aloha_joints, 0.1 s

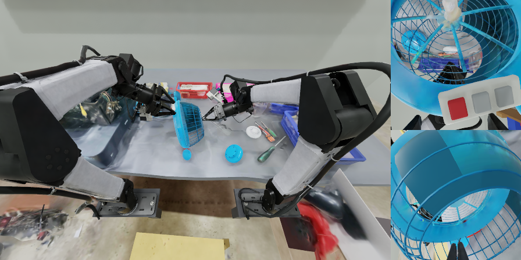R joints 14 104 66 -34 -64 -10, 314 -27 145, -8 91 -41, 53 -31 -79, 0. L joints -4 88 74 -60 51 -111, 303 105 222, 14 -79 -60, 99 16 1, 60. Camera -76 17 564, 61 -1 -79, 0 -100 1
[-0.073, 1.529, 1.295, -1.040, 0.899, -1.938, 0.66, 0.239, 1.808, 1.158, -0.598, -1.117, -0.166, 0.00]

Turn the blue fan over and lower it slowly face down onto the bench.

[-0.078, 1.556, 1.282, -1.049, 0.859, -1.943, 0.66, 0.239, 1.808, 1.158, -0.598, -1.117, -0.166, 0.00]
